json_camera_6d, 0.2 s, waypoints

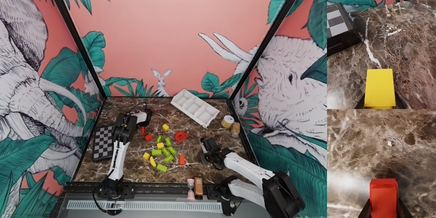R 264 314 865, -8 36 93, 97 -17 15, 31. L -270 125 1024, -81 20 56, 27 -72 64, 31. Camera 894, 1 -63 -77
{"right": {"position": [0.264, 0.314, 0.865], "rotation": [-0.208, -0.919, 0.333, 0.975, -0.168, 0.145], "gripper": 0.031}, "left": {"position": [-0.270, 0.125, 1.024], "rotation": [-0.529, -0.665, -0.527, 0.268, -0.720, 0.640], "gripper": 0.031}}

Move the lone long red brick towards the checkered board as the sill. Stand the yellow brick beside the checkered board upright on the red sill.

{"right": {"position": [0.253, 0.268, 0.859], "rotation": [-0.152, -0.932, 0.329, 0.987, -0.123, 0.108], "gripper": 0.000}, "left": {"position": [-0.270, 0.096, 0.987], "rotation": [-0.615, -0.638, -0.463, 0.290, -0.729, 0.620], "gripper": 0.000}}
